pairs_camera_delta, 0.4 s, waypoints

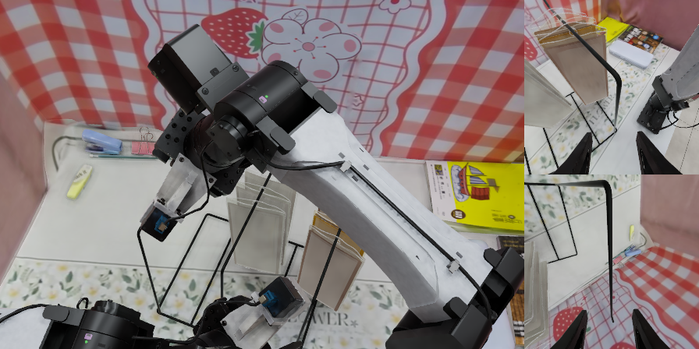R -102 -13 601, -44 18 88, -77 -57 -27, 48. L 23 189 551, 68 -3 74, 54 70 -47, 46. Camera 803, 0 -56 -83

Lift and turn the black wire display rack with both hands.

R: position x=-7 y=+2 z=+10 rotation rx=+0.6 ry=+0.2 rz=-1.2 grip=-2 | L: position x=+5 y=+2 z=+4 rotation rx=+0.1 ry=-0.2 rz=+0.7 grip=-1
